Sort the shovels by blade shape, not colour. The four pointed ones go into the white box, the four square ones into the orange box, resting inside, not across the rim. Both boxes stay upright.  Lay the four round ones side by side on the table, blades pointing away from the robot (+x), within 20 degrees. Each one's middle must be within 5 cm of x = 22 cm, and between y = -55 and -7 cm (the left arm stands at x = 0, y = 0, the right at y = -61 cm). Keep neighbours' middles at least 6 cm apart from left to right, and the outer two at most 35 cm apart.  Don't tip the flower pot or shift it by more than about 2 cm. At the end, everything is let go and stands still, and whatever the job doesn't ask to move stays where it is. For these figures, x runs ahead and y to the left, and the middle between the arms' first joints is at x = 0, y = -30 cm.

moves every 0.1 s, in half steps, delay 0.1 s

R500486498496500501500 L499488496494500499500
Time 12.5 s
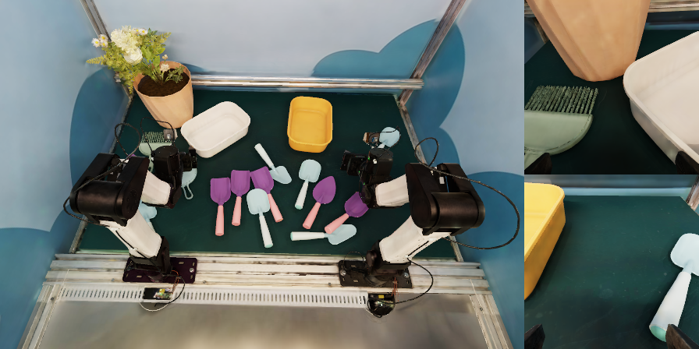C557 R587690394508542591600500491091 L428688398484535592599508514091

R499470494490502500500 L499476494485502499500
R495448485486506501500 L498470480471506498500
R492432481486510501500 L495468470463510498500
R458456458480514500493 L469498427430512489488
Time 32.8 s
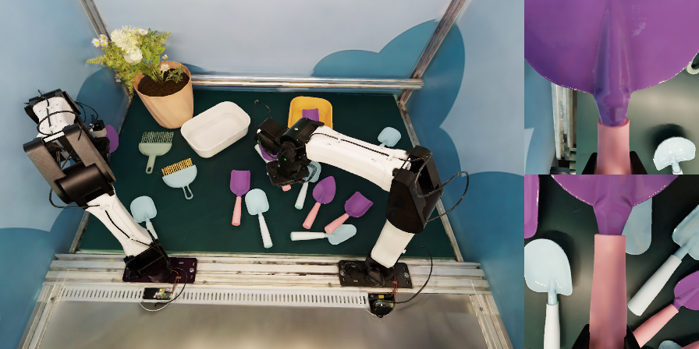C557 R523677362497599516597498526023 L378680371501600498599499512022

R582506637492502502490
R578506636492502502490
R574504635493504504490
R575504633493504504490
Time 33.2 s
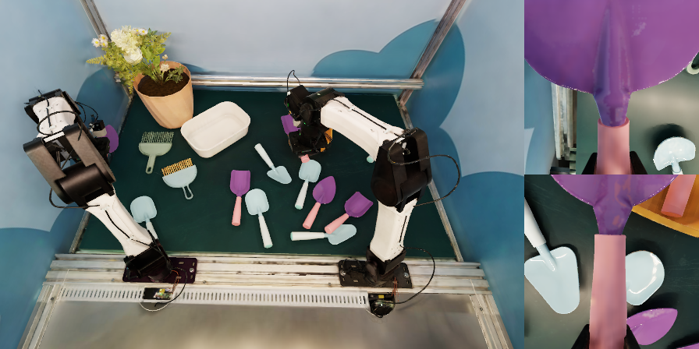C557 R539678389500599514599497517023 L378680371501600498599499512022

R566502631499504506490
R559502626506506509490
R540520604510504508490
R524536587512502510490
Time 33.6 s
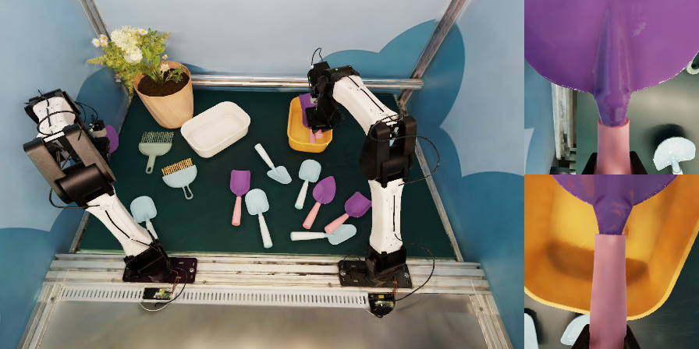C557 R553679412500598518600498509023 L378680371501600498599499512022

R505574548503500505490
R489600525497500505490
R481602506495498503490
R481600498495498503490
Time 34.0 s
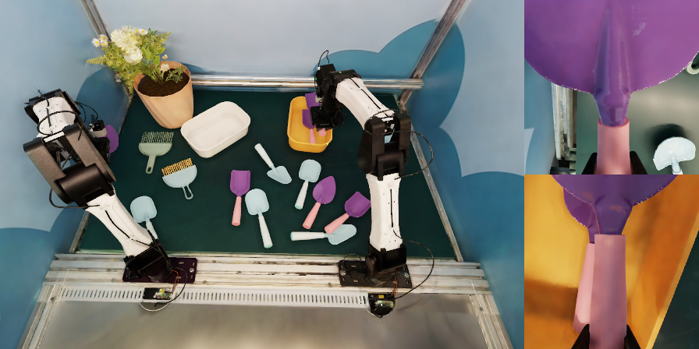C557 R556691417501599517600498507023 L378680371501600498599499512022

R481564496
R481532498501498506490
R480508502502498508514
R480496502504498507513
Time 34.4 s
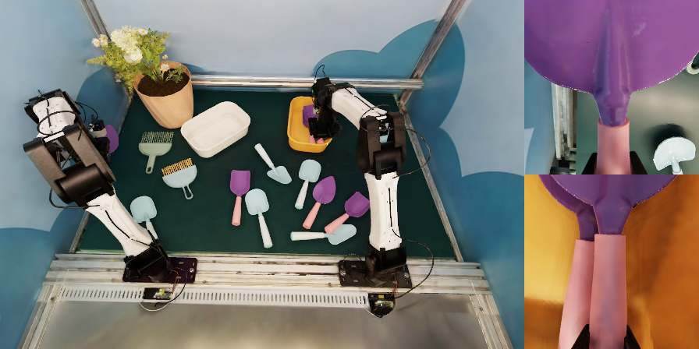C557 R556699416501599515600497507025 L378680371501600498599499512022

R481492498501498506510
R485492495
R486450493503500505500
R486408493508500506500
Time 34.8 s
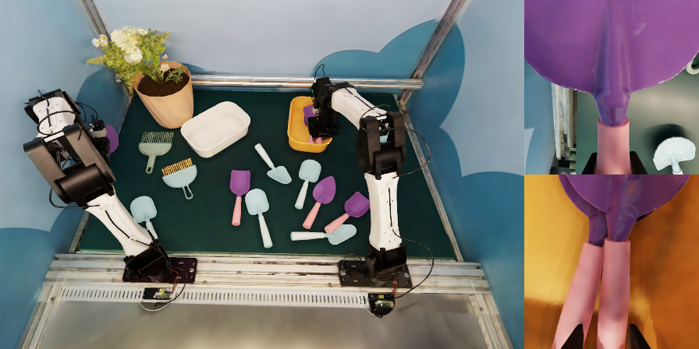C557 R556698416501599515600498508034 L378680371501600498599499512022

R485372487510502508500
R483348479512506510500
R484374448504518509500
R485412417494530510500
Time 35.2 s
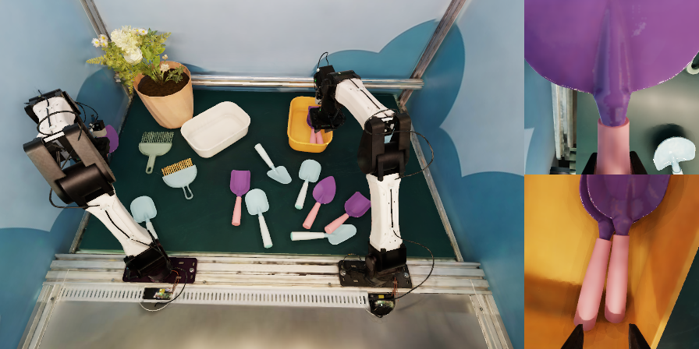C557 R556682415499598520600499505034 L378680371501600498599499512022

R486456392490542512505
R488486384491548516505
R493496368491556516505
R493490368498560517500
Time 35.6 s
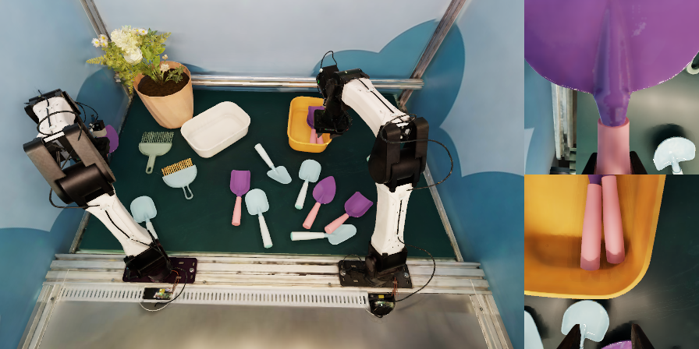C557 R556679396501599511599501485040 L378680371501600498599499512022

R494488356497564515500
R494490346495566513500
R498494336490568512506
R503500329488570509506
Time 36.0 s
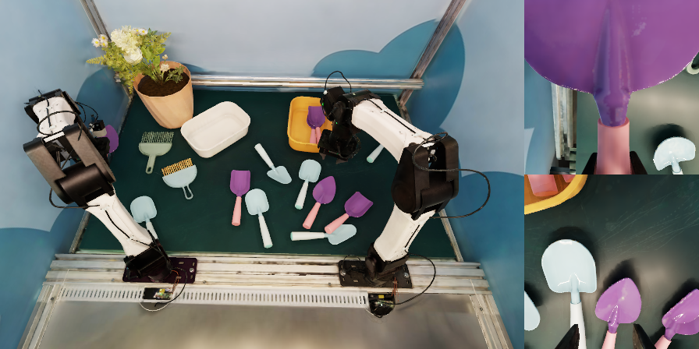C557 R558678371501600507590502457043 L378680371501600498599499512022

R501510332488572509506
R501518334490572508500
R499544349492566508500
R499566361494560508500
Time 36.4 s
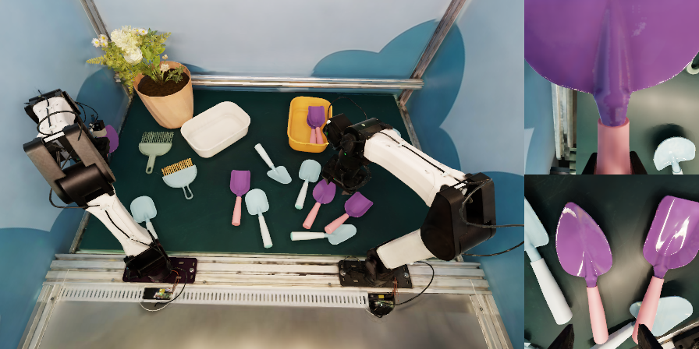C557 R558680346501600504573502432048 L378680371501600498599499512022

R501558397493540506500
R503538430493522504500
R497514470497512503500
R496508482497506503500
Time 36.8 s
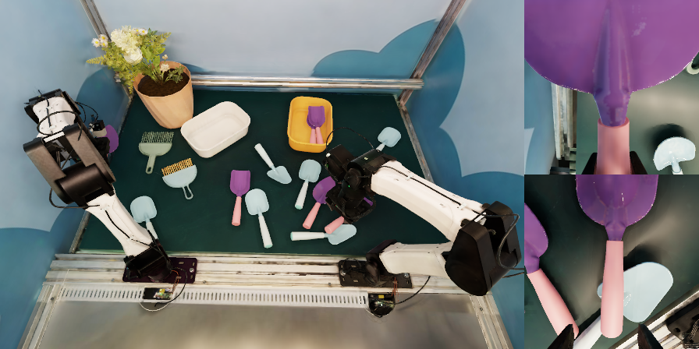C557 R560687333501600500563499423048 L378680371501600498599499512022

R496506484497504503500
R496506484
R496506484
R496506484
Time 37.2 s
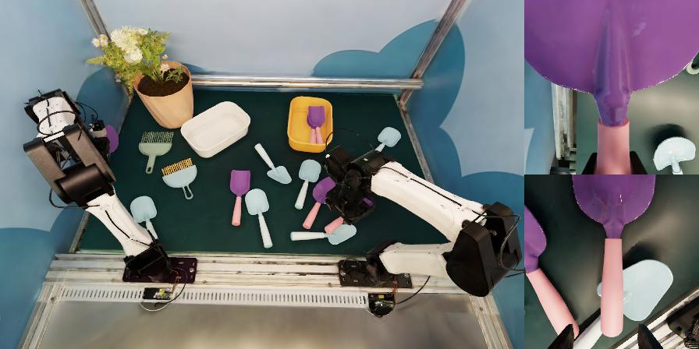C557 R559687333501600500562499422048 L378680371501600498599499512022

R499506488
R500504492
R499502496
hold
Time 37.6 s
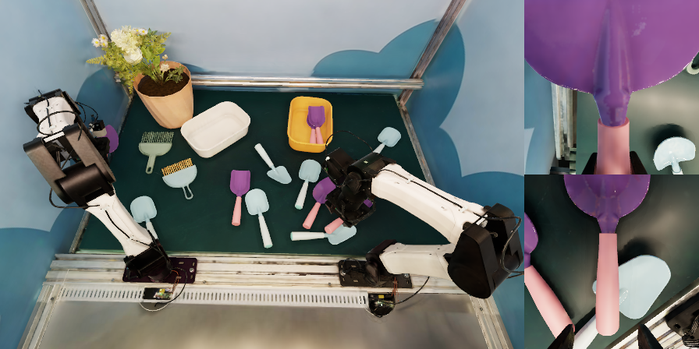C557 R559687331500600499562499421048 L378680371501600498599499512022

hold
hold
R497524507502500502500
R494548512
R494558510
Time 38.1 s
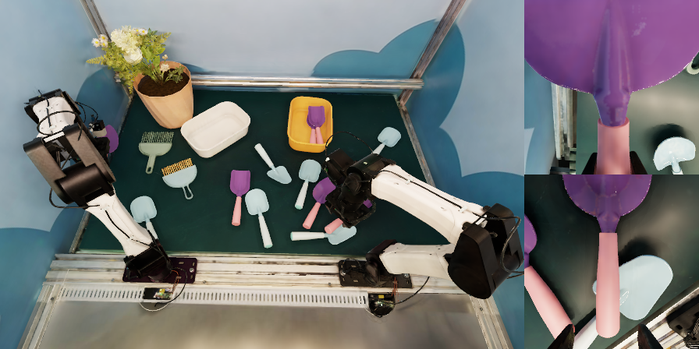C557 R559690331500600499562499421048 L378680371501600498599499512022

R494554512
R494542512
R496534509502500502500
R497526507
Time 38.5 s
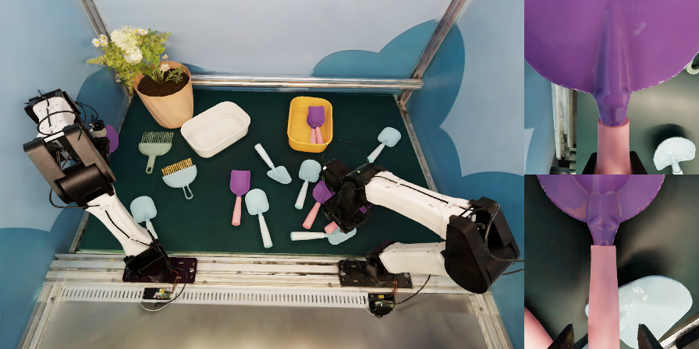C557 R559698331500600499562499421048 L378680371501600498599499512022

R499522504
R499514504
R499508504
R497502507500500500461
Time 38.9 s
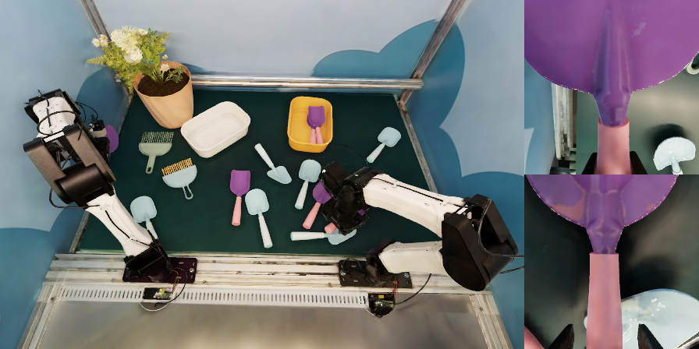C557 R559701331500600499562500421048 L378680371501600498599499512022

R499500504500500498461
R501498504500500498478
R501498504500500498487
R502498500497500497487
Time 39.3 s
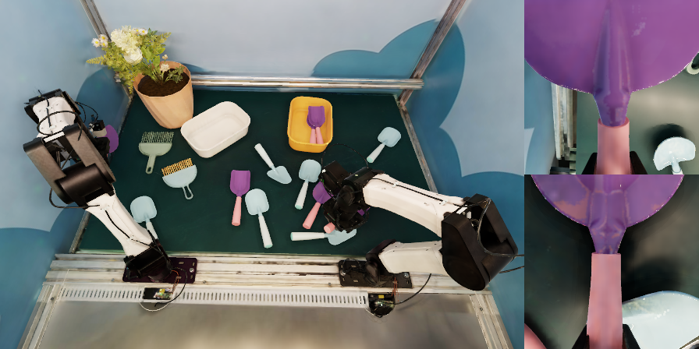C557 R559701331499600499562500421023 L378680371501600498599499512022

R503496497497500497487
R508470492495500495490
R511444485492500494490
R513400485492500494490
R513370485492500494490
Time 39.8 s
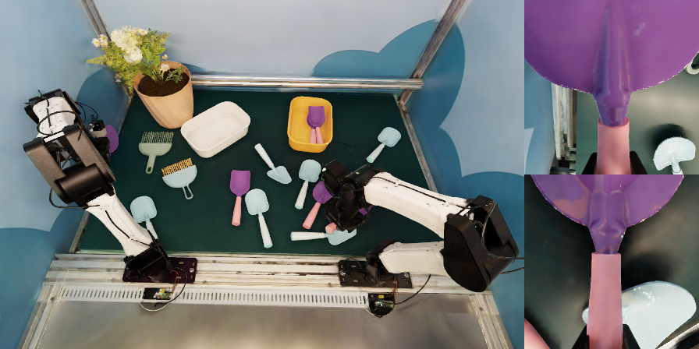C557 R559695330500600498562498421023 L378680371501600498599499512022

R507390494497500497490
R500422502500500498490
R505464495
R505482495
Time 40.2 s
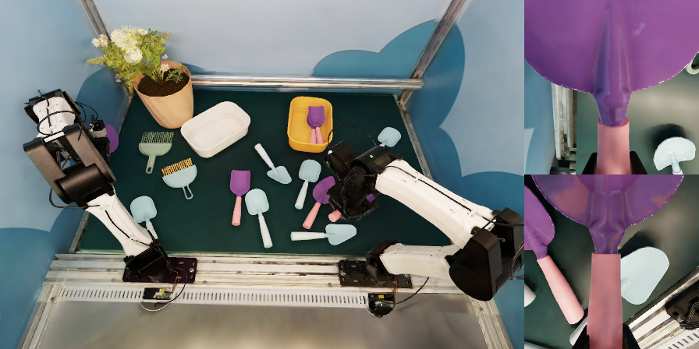C557 R558680332499600501562501421023 L378680371501600498599499512022

R505490497
R502490500
R500490502
R501490504
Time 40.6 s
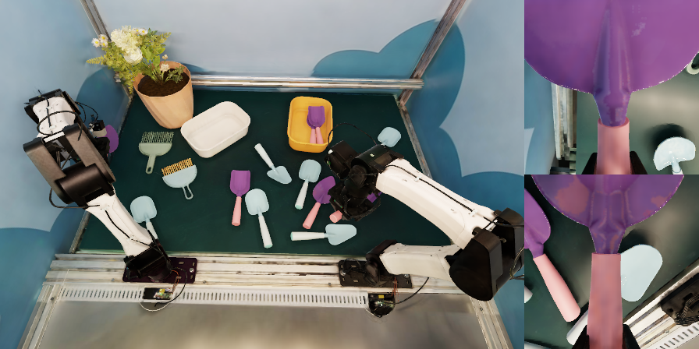C557 R559680331500600499562500421023 L378680371501600498599499512022

R501492504
R500496502
hold
hold
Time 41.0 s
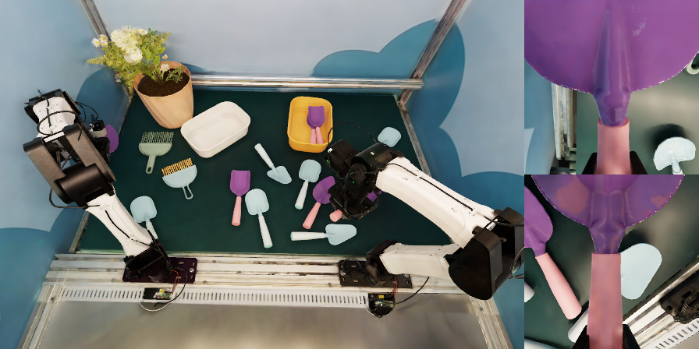C557 R559679331500600499562499421023 L378680371501600498599499512022

hold
hold
R499488525504488499490
R498478546506478499490
R494478594510458500490
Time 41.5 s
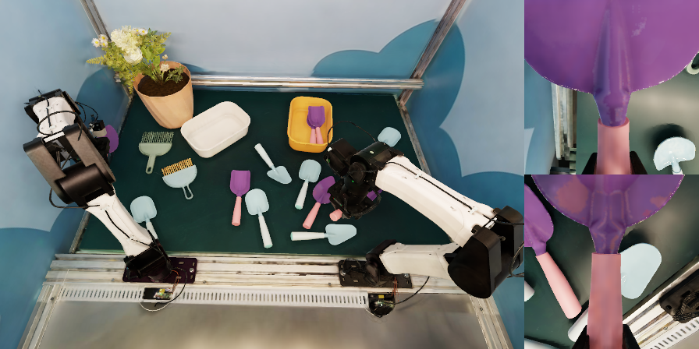C557 R558678334500600499564500423023 L378680371501600498599499512022

R496484626514444499490
R497496650514434499490
R493502661516430498490
R494504663514430499490
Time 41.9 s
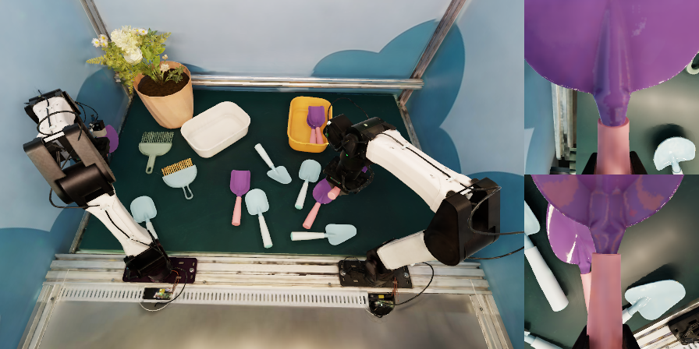C557 R558676354500600502580501440023 L378680371501600498599499512022

R493504661514430499490
R497504650512432497490
R499506640507434496490
R499506633505436497490
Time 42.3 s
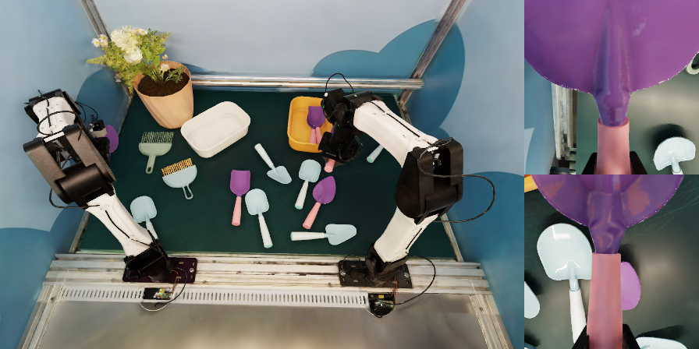C557 R556677379500600506594502467023 L378680371501600498599499512022

R500508629505438495490
R501508623507444496490
R500506619509446496490
R496504628522450497490
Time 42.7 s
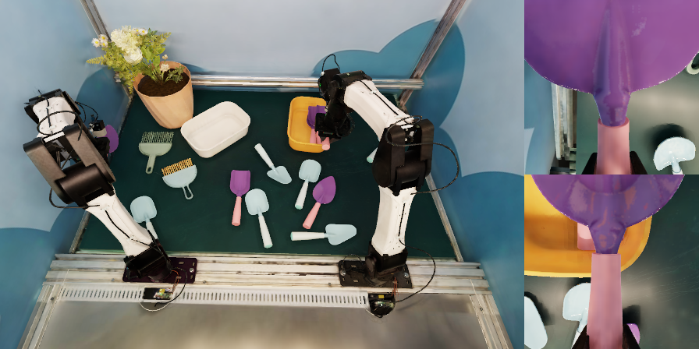C557 R555678401499599511600502493023 L378680371501600498599499512022

R494504637533452499490
R496540599522464499490
R497570570512476497490
R496596538500488498490
